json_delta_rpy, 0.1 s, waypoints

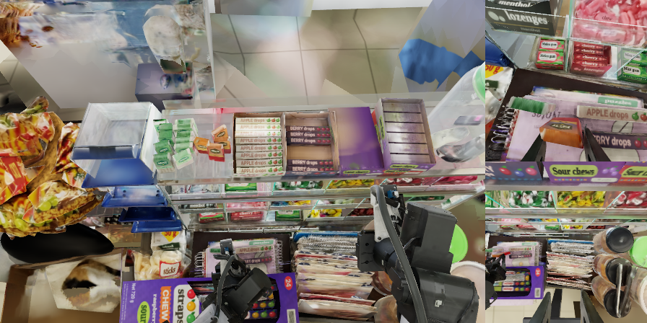R 276 -257 460, 50 0 -87, 0 -100 0, 27. L 288 25 142, 71 8 -70, 14 -99 3, 35. Camera 140 -11 1132, 41 -1 -91, -3 -100 -1

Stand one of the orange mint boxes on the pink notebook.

{"right": {"position": {"x": -0.5, "y": 0.1, "z": 0.4}, "rotation": {"roll": 0.0, "pitch": 0.1, "yaw": -0.8}}, "left": {"position": {"x": -5.6, "y": 12.7, "z": -8.7}, "rotation": {"roll": 2.2, "pitch": 1.4, "yaw": 0.0}, "grip": 0.33}}
